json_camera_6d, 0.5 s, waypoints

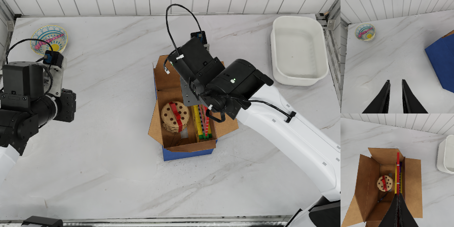R 73 -68 703, -2 -17 99, 99 -15 0, 4. L -252 -41 725, 11 -26 96, 99 15 -7, 25. Camera 846, 0 -40 -91
{"right": {"position": [0.073, -0.068, 0.703], "rotation": [-0.151, -0.974, -0.171, 0.988, -0.153, -0.001], "gripper": 0.004}, "left": {"position": [-0.252, -0.041, 0.725], "rotation": [0.126, -0.953, -0.277, 0.986, 0.152, -0.073], "gripper": 0.025}}

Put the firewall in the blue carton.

{"right": {"position": [0.060, -0.067, 0.722], "rotation": [-0.103, -0.966, -0.237, 0.992, -0.115, 0.041], "gripper": 0.000}, "left": {"position": [-0.252, -0.041, 0.725], "rotation": [0.126, -0.952, -0.277, 0.986, 0.152, -0.073], "gripper": 0.025}}
